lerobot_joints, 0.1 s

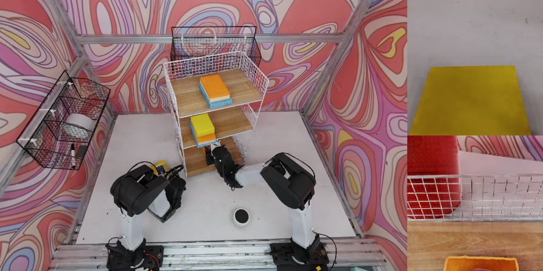R joints 43 119 59 38 24 10, 440 8 75, 90 28 -34, 29 -96 -1, 46. L joints -36 112 18 60 -55 -29, 327 239 14, 86 39 -32, 41 -91 0, 91. Camera -107 51 857, 62 -1 -78, -2 -100 0
{"right_j1.pos": 42.6, "right_j2.pos": 118.9, "right_j3.pos": 59.0, "right_j4.pos": 38.2, "right_j5.pos": 23.8, "right_j6.pos": 9.7, "right_grip.pos": 50, "left_j1.pos": -35.6, "left_j2.pos": 111.7, "left_j3.pos": 18.1, "left_j4.pos": 60.0, "left_j5.pos": -55.0, "left_j6.pos": -28.6, "left_grip.pos": 100}

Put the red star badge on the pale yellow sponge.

{"right_j1.pos": 42.6, "right_j2.pos": 120.0, "right_j3.pos": 58.7, "right_j4.pos": 37.6, "right_j5.pos": 23.3, "right_j6.pos": 9.4, "right_grip.pos": 39, "left_j1.pos": -35.6, "left_j2.pos": 113.4, "left_j3.pos": 18.4, "left_j4.pos": 60.7, "left_j5.pos": -55.8, "left_j6.pos": -28.6, "left_grip.pos": 96}
